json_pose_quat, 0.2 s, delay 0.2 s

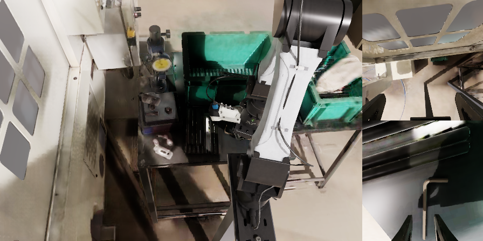R -31 -437 27, 10 -6 -99, -30 -95 3, 30. L 272 232 471, 49 -1 -87, -1 -100 0, 92. Camera 157 5 776, -1 -54 -84, -100 0 1
{"right": {"position": [-0.031, -0.437, 0.027], "rotation": [0.024, 0.987, -0.149, 0.054], "gripper": 0.030}, "left": {"position": [0.272, 0.232, 0.471], "rotation": [0.004, 0.968, -0.005, 0.251], "gripper": 0.092}}

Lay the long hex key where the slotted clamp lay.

{"right": {"position": [-0.027, -0.439, 0.021], "rotation": [0.020, 0.989, -0.139, 0.054]}, "left": {"rotation": [0.004, 0.968, -0.005, 0.252]}}
